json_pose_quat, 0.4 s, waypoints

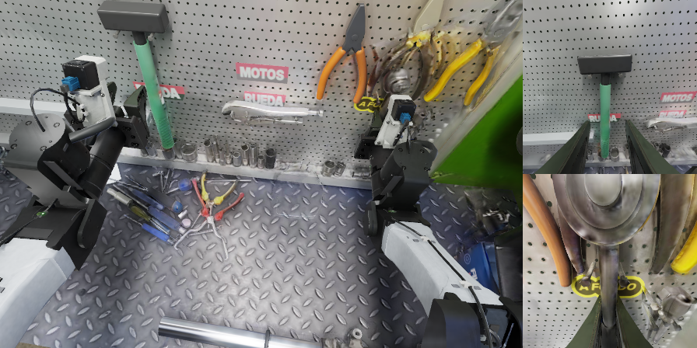R 597 -203 264, 100 2 3, 2 -100 2, 16. L 482 248 378, 100 1 2, 1 -100 -5, 48. Camera 131 -21 724, 54 7 -84, 13 -99 0
{"right": {"position": [0.597, -0.203, 0.264], "rotation": [0.000, 0.695, 0.017, 0.719], "gripper": 0.016}, "left": {"position": [0.482, 0.248, 0.378], "rotation": [0.021, -0.700, 0.015, -0.714], "gripper": 0.048}}

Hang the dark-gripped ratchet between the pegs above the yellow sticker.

{"right": {"position": [0.600, -0.202, 0.231], "rotation": [0.006, 0.715, 0.023, 0.698], "gripper": 0.000}, "left": {"position": [0.482, 0.247, 0.378]}}
